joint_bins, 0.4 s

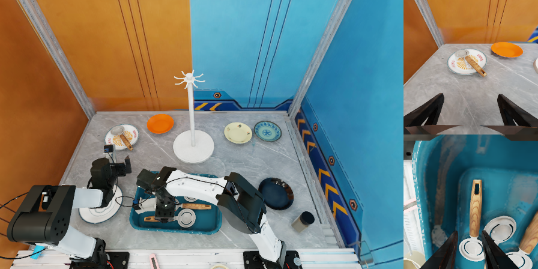R joints 64 120 94 -60 -12 -28, 148 85 59, -15 16 -98, 99 5 -14, 40. L joints -1 90 22 44 -7 0, 390 319 84, 92 11 -39, 10 -99 -5, 92. Camera -124 -54 868, 64 0 -77, -1 -100 0

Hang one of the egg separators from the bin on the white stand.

130 136 124 138 129 131 112 128 128 128 128 128 128 255
